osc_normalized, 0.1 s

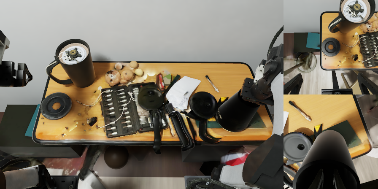R 274 -413 178, 23 -10 -97, -38 -92 1, 19. L 270 343 312, 46 -1 -89, 0 -100 1, 93. Camera -78 -37 826, 49 0 -87, 0 -100 0

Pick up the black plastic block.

[-0.015, 0.005, 0.055, -0.001, -0.005, 0.001, 0.61, 0.000, -0.027, -0.035, 0.001, -0.004, -0.029, -1.00]
